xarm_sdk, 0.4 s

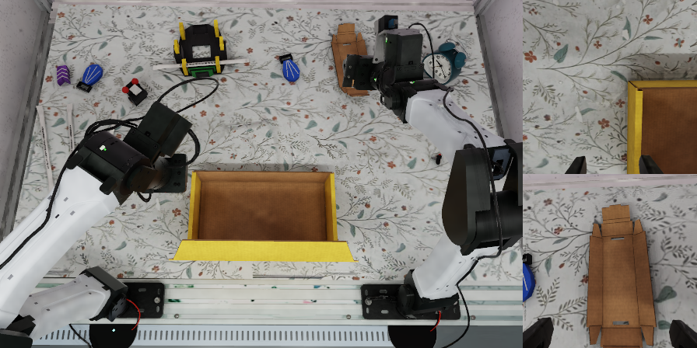R 508 -227 98, 72 14 -68, 7 -99 -13, 90. L 226 183 157, 28 -1 -96, -2 -100 1, 36. Camera -6 11 867, 31 -1 -95, 1 -100 1
right.set_servo_cartesian([508.3, -227.4, 98.1, -169.1, -46.0, -3.9])
right.set_gripper_position(843)
left.set_servo_cartesian([226.2, 182.9, 156.7, 179.6, -16.1, -0.9])
left.set_gripper_position(334)

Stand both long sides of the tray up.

right.set_servo_cartesian([524.5, -229.6, 85.4, -167.8, -49.3, -3.9])
right.set_gripper_position(850)
left.set_servo_cartesian([226.1, 182.9, 156.7, 179.6, -16.1, -1.0])
left.set_gripper_position(332)
